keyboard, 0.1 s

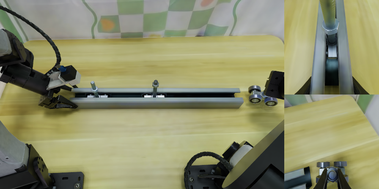R 383 450 336, 20 70 68, 96 -1 -27, 18. L -199 528 329, 71 71 1, 2 0 -100, 55. Camera 554, 1 84 55, 100 -2 0

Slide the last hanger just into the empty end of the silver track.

R> a2 f1 s1 x3 L> x42
